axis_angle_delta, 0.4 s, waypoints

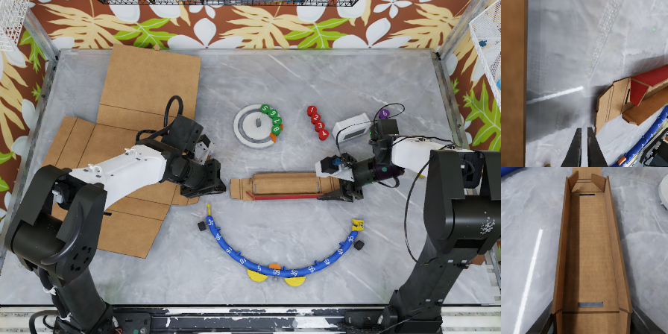R 326 -183 13, -2 77 -64, 100 3 0, 60. L 313 64 24, 0 -55 -83, 4 -83 55, 2. Camera -4 -2 854, 41 -1 -91, -1 -100 0

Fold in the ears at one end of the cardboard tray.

right position: 0.0 -0.4 -0.2; rotation: -0.93 -0.37 0.00 1.6; gripper: 5.6
left position: 0.3 0.0 -0.9; rotation: -0.67 -0.66 -0.35 1.4; gripper: 0.1
